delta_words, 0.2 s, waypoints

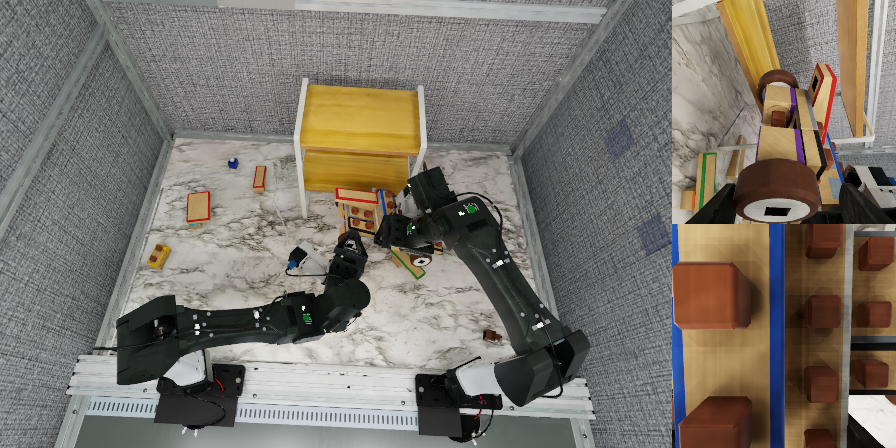R 134 743 361, -40 89 22, 91 42 -2, 63. L 43 737 354, 19 18 96, 24 -96 13, 66. Camera 981, 2 88 48, 100 -2 0

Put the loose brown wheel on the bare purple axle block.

R up 2 tipaway 1 close 41 L left 6 near 24 tipnear 1 cw 1 tipleft 1 open 1
